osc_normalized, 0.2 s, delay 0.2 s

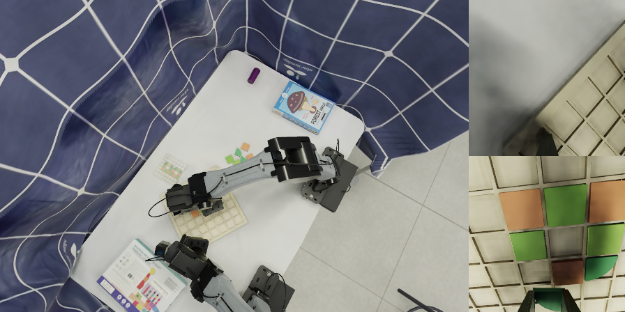R 278 44 35, 0 -2 -100, 81 -58 1, 23. L 259 200 20, 45 -12 -88, 28 -92 27, 0. Camera 158 94 974, 14 -22 -97, -85 -53 0

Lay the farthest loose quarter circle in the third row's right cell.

[-0.002, -0.003, -0.035, -0.004, -0.008, -0.001, 0.62, 0.000, 0.000, 0.000, 0.000, 0.000, 0.000, 1.00]
